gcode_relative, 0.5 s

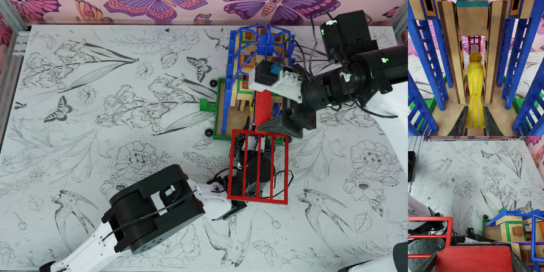R 318 -111 274, 10 71 -70, 99 -10 3, 76. L 386 -116 76, 99 -10 -9, -11 -99 -2, 18. Camera 3 2 866, 40 0 -92, 0 -100 0

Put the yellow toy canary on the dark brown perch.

T1 G91 G1 X0.0 Y0.0 Z0.0 A0.0 B0.0 C0.0 S71.4
T2 G91 G1 X0.9 Y-0.6 Z-12.3 A0.3 B2.5 C-0.3 S0.0
